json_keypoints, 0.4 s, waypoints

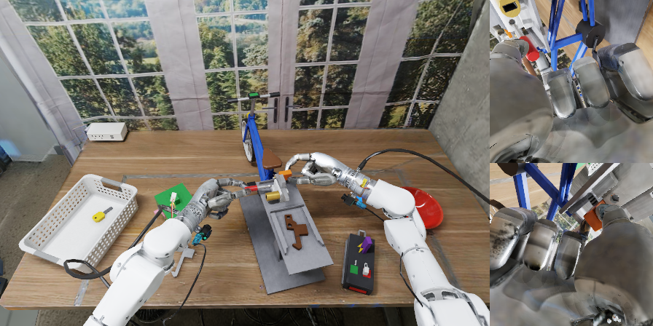R 614 -55 216, -23 93 -30, -97 -25 -4, 12, tips -33 -155 235, -33 -176 236, -11 -149 138, 9 -149 135, 27 -154 126. L 561 56 214, 24 -96 -17, 80 30 -53, 11, tips -49 157 229, -49 177 230, -27 152 133, -6 155 129, 17 164 122. Camera 30 38 850, 70 4 -71, 5 -100 0
{"right": {"points": [641.3, -165.8, 252.5, 629.5, -50.7, 216.8, 598.4, -58.7, 215.6], "thumb": [-32.9, -154.7, 234.6], "index": [-33.1, -176.4, 236.3], "middle": [-11.0, -148.9, 138.4], "ring": [8.6, -149.5, 135.0], "little": [27.4, -154.2, 125.9]}, "left": {"points": [532.1, 171.1, 234.5, 572.9, 60.9, 205.5, 548.5, 51.9, 221.6], "thumb": [-48.7, 157.2, 229.1], "index": [-48.7, 176.5, 230.0], "middle": [-26.6, 152.0, 133.3], "ring": [-5.8, 155.5, 129.0], "little": [16.8, 163.8, 122.0]}}

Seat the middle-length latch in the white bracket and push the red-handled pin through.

{"right": {"points": [641.3, -165.8, 252.5, 623.7, -52.2, 216.6, 604.3, -57.2, 215.8], "thumb": [-33.0, -154.5, 234.7], "index": [-33.0, -176.3, 236.2]}, "left": {"points": [531.7, 161.9, 235.9, 569.9, 51.1, 208.4, 554.1, 44.9, 219.0]}}
